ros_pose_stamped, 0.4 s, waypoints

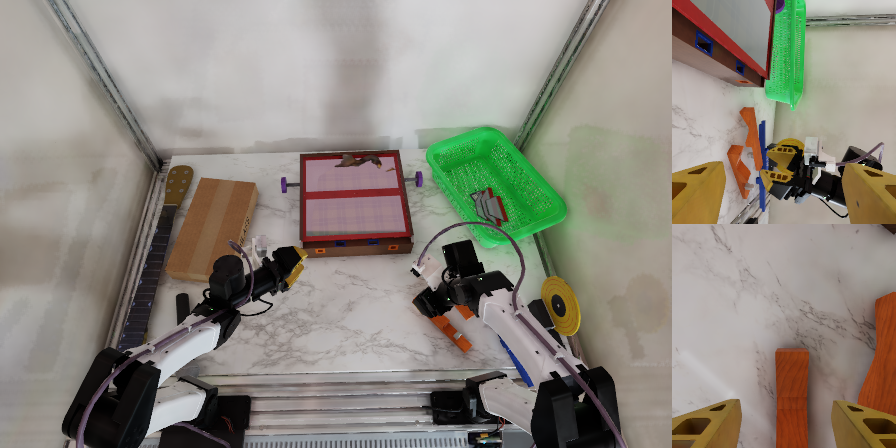R 239 -217 87, 29 27 -92, 65 -76 -1, 46. L 295 86 176, 56 -80 -21, 7 -21 98, 56. Camera -104 1 986, 52 0 -85, -2 -100 -1
right_pose: {position: {x: 0.2394, y: -0.2174, z: 0.0867}, orientation: {x: -0.919, y: -0.339, z: -0.187, w: 0.077}}
right_gripper: {position: 0.0456}
left_pose: {position: {x: 0.2955, y: 0.0859, z: 0.1758}, orientation: {x: 0.749, y: 0.210, z: 0.207, w: 0.593}}
left_gripper: {position: 0.0556}

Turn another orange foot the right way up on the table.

right_pose: {position: {x: 0.2400, y: -0.2177, z: 0.0870}, orientation: {x: -0.917, y: -0.340, z: -0.194, w: 0.075}}
right_gripper: {position: 0.0461}
left_pose: {position: {x: 0.2815, y: 0.0744, z: 0.1979}, orientation: {x: 0.701, y: 0.192, z: 0.190, w: 0.660}}
left_gripper: {position: 0.0554}
